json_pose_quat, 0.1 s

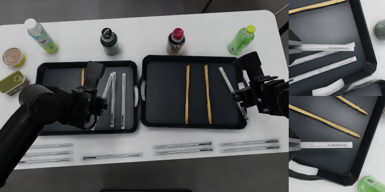R 521 -318 77, 28 12 -95, 36 -93 -1, 8. L 494 163 76, 29 -9 -95, -28 -96 1, 7. Camera 300 3 869, 26 1 -96, 0 -100 -1
{"right": {"position": [0.521, -0.318, 0.077], "rotation": [0.033, -0.971, -0.182, -0.151], "gripper": 0.008}, "left": {"position": [0.494, 0.163, 0.076], "rotation": [0.026, 0.978, -0.138, 0.154], "gripper": 0.007}}

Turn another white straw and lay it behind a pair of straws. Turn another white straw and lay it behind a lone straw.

{"right": {"position": [0.508, -0.326, 0.077], "rotation": [0.040, -0.952, -0.262, -0.151], "gripper": 0.005}, "left": {"position": [0.481, 0.163, 0.077], "rotation": [0.033, 0.964, -0.216, 0.154], "gripper": 0.005}}
